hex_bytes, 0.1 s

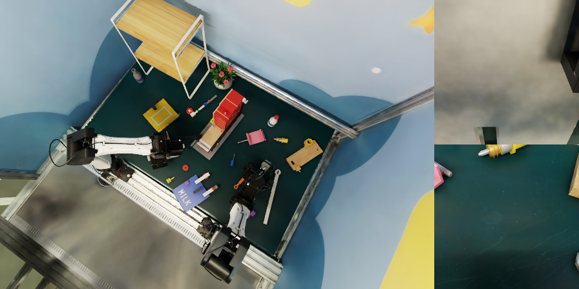R 217 954 84, 52 58 63, 80 -6 -60, 91. L -293 973 155, -31 95 4, 28 12 -95, 91. Camera 1007, 1 98 21, 100 -1 0

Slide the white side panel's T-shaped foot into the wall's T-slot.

80080080080080080001C7F47FF8237FC7F87FC006
